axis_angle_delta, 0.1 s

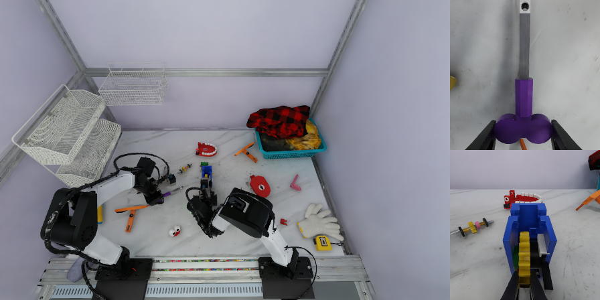R 328 11 55, 97 3 -26, 4 -100 0, 11. L 282 226 42, 9 -17 -98, -85 -52 1, 54. Camera -105 -70 883, 62 -1 -79, -1 -100 1

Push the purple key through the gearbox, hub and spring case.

right position: 0.0 0.0 0.0; rotation: -0.82 0.25 -0.51 0.1; gripper: 0.0
left position: 3.3 -2.3 0.9; rotation: -0.15 -0.07 -0.99 14.0; gripper: 1.4
